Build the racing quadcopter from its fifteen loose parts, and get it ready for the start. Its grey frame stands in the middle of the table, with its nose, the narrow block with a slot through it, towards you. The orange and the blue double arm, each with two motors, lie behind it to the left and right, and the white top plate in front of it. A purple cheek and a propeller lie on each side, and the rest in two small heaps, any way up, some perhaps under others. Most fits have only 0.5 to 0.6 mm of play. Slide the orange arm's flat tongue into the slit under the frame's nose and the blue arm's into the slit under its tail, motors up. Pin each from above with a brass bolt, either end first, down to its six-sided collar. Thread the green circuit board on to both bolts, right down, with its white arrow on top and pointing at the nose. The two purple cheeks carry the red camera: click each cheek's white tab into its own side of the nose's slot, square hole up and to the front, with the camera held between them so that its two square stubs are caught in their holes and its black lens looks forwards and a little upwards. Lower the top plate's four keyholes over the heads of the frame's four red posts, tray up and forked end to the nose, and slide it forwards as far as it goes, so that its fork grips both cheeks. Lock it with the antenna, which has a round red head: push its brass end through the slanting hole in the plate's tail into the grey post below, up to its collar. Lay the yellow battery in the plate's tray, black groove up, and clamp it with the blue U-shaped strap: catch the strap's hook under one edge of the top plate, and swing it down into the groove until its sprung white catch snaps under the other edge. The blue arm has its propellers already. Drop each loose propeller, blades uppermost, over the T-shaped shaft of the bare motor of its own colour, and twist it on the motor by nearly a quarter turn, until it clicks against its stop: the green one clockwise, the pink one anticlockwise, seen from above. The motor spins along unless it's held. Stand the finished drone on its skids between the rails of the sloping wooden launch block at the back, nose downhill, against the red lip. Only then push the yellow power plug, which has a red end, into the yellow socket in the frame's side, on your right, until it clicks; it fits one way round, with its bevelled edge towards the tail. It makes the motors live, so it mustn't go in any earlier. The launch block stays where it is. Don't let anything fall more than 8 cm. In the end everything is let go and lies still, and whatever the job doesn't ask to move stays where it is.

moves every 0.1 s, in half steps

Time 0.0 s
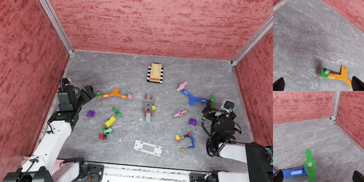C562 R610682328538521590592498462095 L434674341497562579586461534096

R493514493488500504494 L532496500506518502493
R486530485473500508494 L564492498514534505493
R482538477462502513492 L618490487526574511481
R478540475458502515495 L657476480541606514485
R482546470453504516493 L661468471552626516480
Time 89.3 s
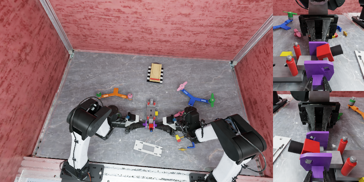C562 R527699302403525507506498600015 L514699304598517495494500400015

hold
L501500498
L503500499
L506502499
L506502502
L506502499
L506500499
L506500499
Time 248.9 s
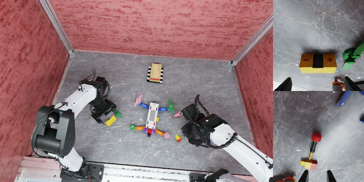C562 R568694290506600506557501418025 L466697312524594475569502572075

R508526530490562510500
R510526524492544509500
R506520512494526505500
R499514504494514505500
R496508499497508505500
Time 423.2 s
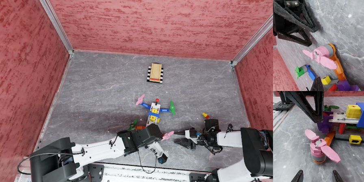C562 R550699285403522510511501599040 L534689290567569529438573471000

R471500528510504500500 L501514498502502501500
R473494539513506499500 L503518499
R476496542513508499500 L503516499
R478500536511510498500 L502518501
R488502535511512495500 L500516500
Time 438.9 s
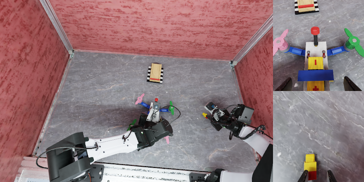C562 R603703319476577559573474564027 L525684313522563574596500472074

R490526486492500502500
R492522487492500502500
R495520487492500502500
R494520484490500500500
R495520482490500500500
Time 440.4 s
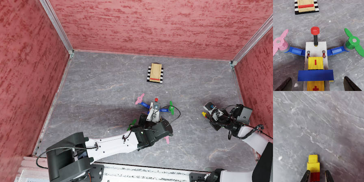C562 R602703320474576559572475564020 L525684313522563574596500472074

R500518483488502499495
R503518482490502498495
R503518482490502498495
R504516483490502498495
R504516483490504498495
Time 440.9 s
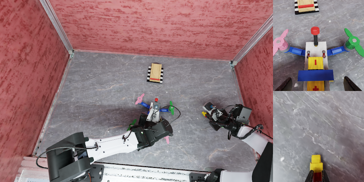C562 R601704320474577559572475565011 L525684313522563574596500472074

R507516483490504498500
R509516484490504498500
R507514486492504497500
R509514484492504497500
R509514484492504497500
R507514486491504496500
R507514486492504497500
R507514486491504499500
R507514486491504499500
R507514486492504497500
R509514484491504496500
R509514484491504496500
R509514484492504497500
R507514486491504499500
R507514486491504499500
R507514486492504497500
R507514486492504497500
R507514486491504496500
R510502482491504496508
R511490481492504497508
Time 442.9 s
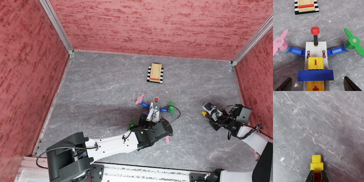C562 R601704320474577559572475565013 L525684313522563574596500472074

R511482474491504499523
R509474470491504499519
R510470482497502498510
R514462500506500495500
R515466510511500495500
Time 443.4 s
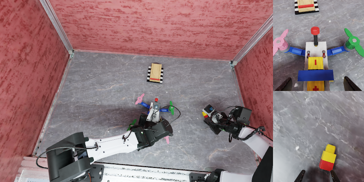C562 R600705313473582551573484566034 L525684313522563574596500472074

R516466516513500495500
R515464520515500493500
R515464520515500493500
R514466519513500495500
R510476517511498495500
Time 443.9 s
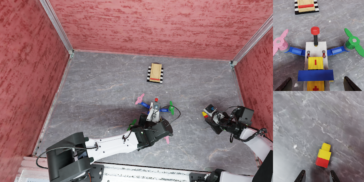C562 R602702314475581553573480565034 L525684313522563574596500472074

R507484515507498497500
R502490511
R502494508
R499496504
hold
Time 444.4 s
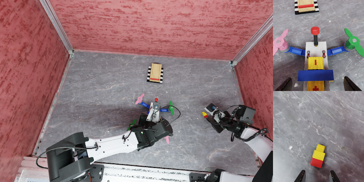C562 R603701316476580555573477565034 L525684313522563574596500472074

hold
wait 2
R501502506502518501500
R505502511502536501500
R500506510502550501500
R494512505499558502500
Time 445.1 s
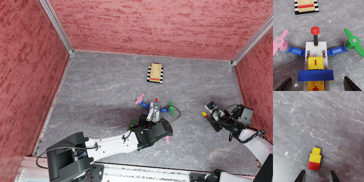C562 R602700317482579558580477555034 L525684313522563574596500472074

R492514502499548502500
R496512502500536500500
R504508501501526498500
R507506500502518497500
R508508503502512497500
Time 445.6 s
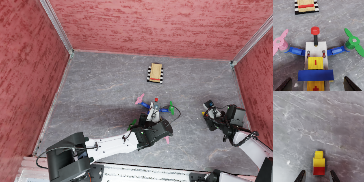C562 R600701318490580560588479543034 L525684313522563574596500472074

R507512505502508497500
R505516506502506497500
R504522508502506497500
R503530502499506497500
R499534497497506498500
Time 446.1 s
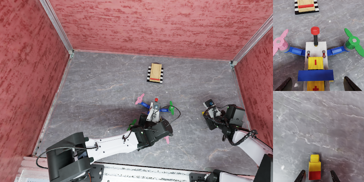C562 R601702320492579561588477541034 L525684313522563574596500472074

R499530494497504498500
R499522494
R501518496
R502516494
R500516493
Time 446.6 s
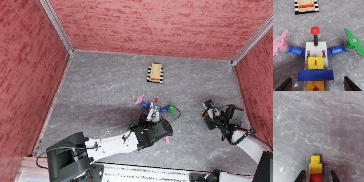C562 R601704320492579561588477541034 L525684313522563574596500472074

R500518493
R499516494
R499510497
hold
hold
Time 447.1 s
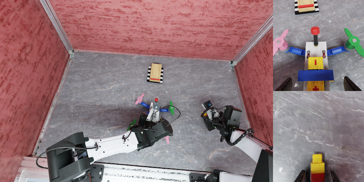C562 R601706319493579560589477540034 L525684313522563574596500472074

hold
hold
hold
R498502499499500502495
R498502499499500502495
R498504499499500502495
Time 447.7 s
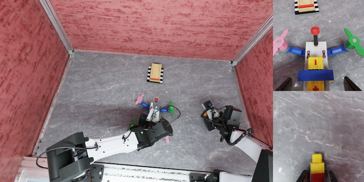C562 R601706319494579560589477540030 L525684313522563574596500472074

R498504499500500500495
R498504499500500500495
R498502499
hold
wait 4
R499502497499500502495
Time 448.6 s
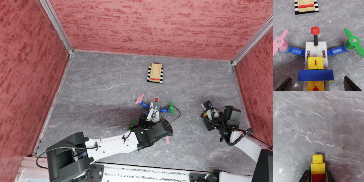C562 R601706319493579561589477540024 L524684313522563574596500472074

R499502497499500502495
R499502497500500500495
R501502498500500500495
R499502497500500500495
R499502497499500502495
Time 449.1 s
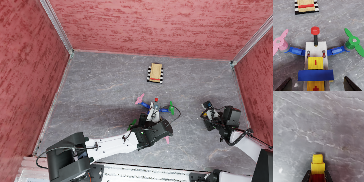C562 R601706319493579561589477540019 L524684313522563574596500472074

R499502497499500502508
hold
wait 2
R499490497
R501480498
R501474498
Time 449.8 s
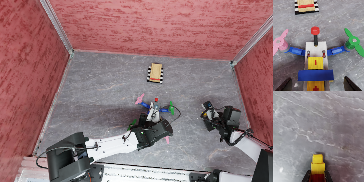C562 R601706318493580560589478540019 L524684313522563574596500472074

R500468500
R503468507
R504462512
R506458516507500497500
R506452519509500497500
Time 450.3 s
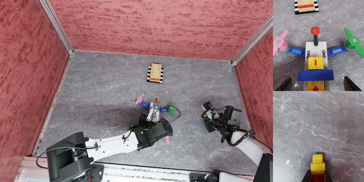C562 R600705316492582557589480541019 L524684313522563574596500472074

R507450522509500497500
R508456520509500497500
R506462519508500498500
R506468519508500498500
R506468519509500497500
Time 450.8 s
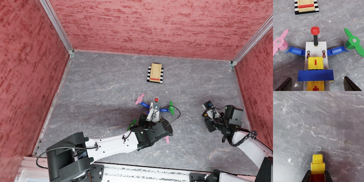C562 R600703316492582556589480541019 L524684313522563574596500472074

R507466522511500498500
R507466522511500498500
R508470520509500497500
R505480513507500497500
R502494504
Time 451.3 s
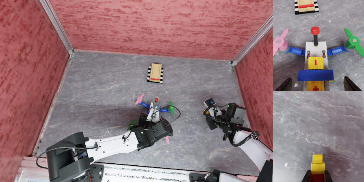C562 R601699319493580560589477540019 L524684313522563574596500472074

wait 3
L499512504500498500500
L499522509
L496528512500496500500
L498524510
L498518506
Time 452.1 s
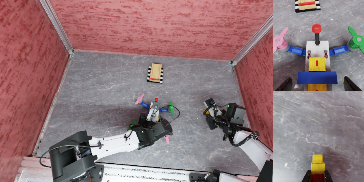C562 R601699319493580560589477540019 L524686314521564574596501473074

L499508504
L503512507
L503518509
L503520509
L500522510
